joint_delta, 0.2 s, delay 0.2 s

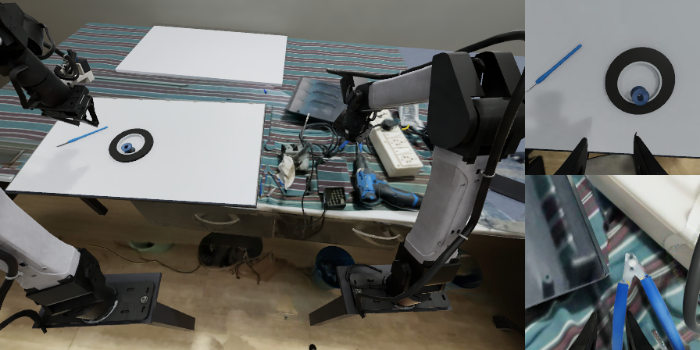R joints 5 118 76 -25 18 46, 461 -321 25, 40 -26 -88, -68 -73 -9, 25. L joints 15 102 93 -69 5 21, 367 398 174, 24 -1 -97, -11 -99 -1, 40. Camera -82 -1 561, 59 -5 -81, -4 -100 3

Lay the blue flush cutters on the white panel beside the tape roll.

R498505483510497495499 L542538583444486436501
